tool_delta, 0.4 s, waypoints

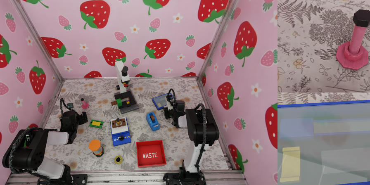R 190 861 577, -23 58 78, 95 -2 30, 35. L -409 820 506, -25 47 85, 96 4 26, 95. Camera 884, 0 77 64, 100 1 0

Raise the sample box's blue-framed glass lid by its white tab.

R498494501503500501498 L500500500
